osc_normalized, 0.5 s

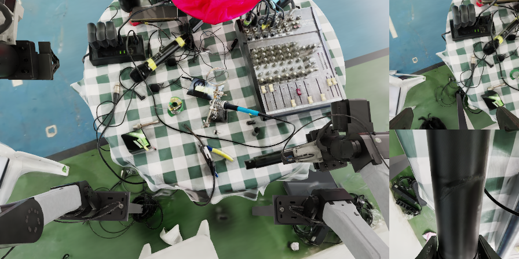R 159 -296 87, 22 3 -98, 94 25 22, 43. L 272 356 312, 46 0 -89, 2 -100 1, 92. Camera -13 22 803, 29 0 -96, 2 -100 0

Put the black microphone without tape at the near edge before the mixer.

[0.016, 0.018, -0.237, 0.003, -0.016, 0.000, 1.00, 0.000, 0.000, 0.000, 0.000, 0.000, 0.000, -1.00]
